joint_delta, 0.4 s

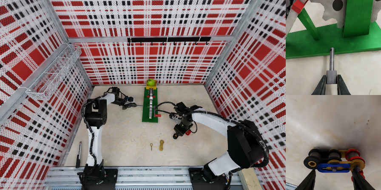R joints 23 95 58 -55 1 -15, 245 -203 57, -2 -2 -100, 62 -78 0, 60. L joints -3 138 100 -37 60 90, 474 128 47, 6 -87 -48, -97 7 -25, 18. Camera -50 52 806, 64 0 -77, -1 -100 -1

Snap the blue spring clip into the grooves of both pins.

R499486511485497499499 L500500500500500500485
